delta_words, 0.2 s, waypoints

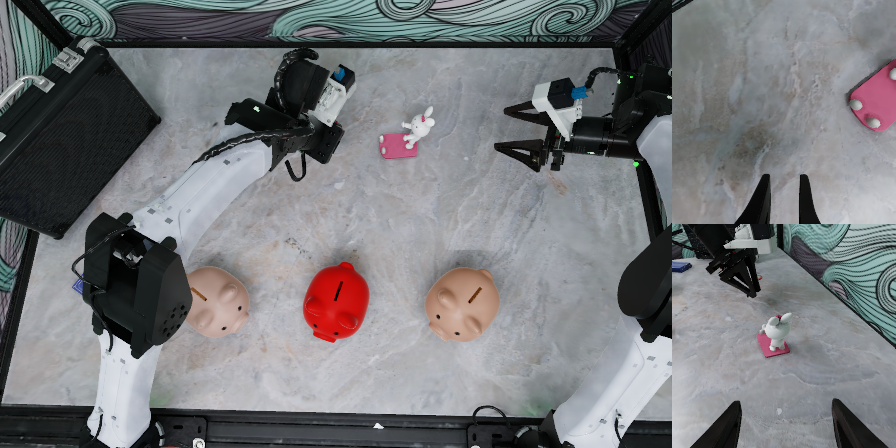R 266 642 355, -88 36 31, 34 2 94, 63. L -30 703 380, 30 85 42, 82 -1 -57, 19. Camera 758, -2 96 29, 100 2 0

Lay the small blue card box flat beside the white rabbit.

R left 1 up 10 near 1 tipaway 1 tipleft 1 open 1 L left 1 down 24 away 6 ccw 1 close 7
